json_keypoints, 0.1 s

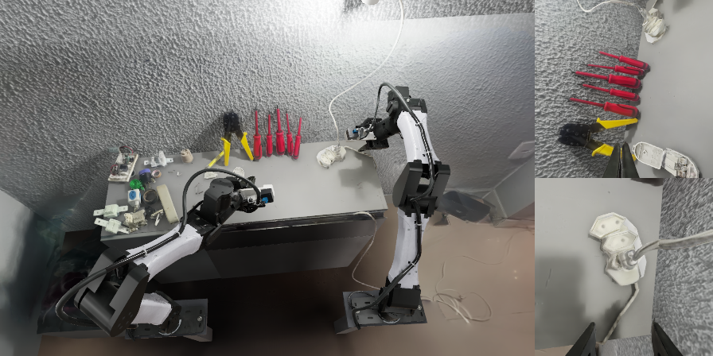R 519 -308 107, 22 43 -88, 94 13 30, 45. L 354 61 176, 77 -52 -37, -54 -22 -81, 0. Camera -113 31 996, 50 -2 -87, -5 -100 -1
{"right": {"points": [492.2, -358.9, 212.6, 488.5, -311.8, 97.6, 549.7, -303.7, 117.2]}, "left": {"points": [261.7, 123.2, 220.7, 348.7, 59.0, 167.6, 359.5, 63.4, 183.9]}}

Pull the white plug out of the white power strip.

{"right": {"points": [503.0, -351.9, 206.9, 499.0, -302.7, 93.0, 557.8, -290.6, 113.8]}, "left": {"points": [262.5, 113.2, 216.5, 346.5, 44.2, 164.8, 357.1, 47.5, 181.5]}}
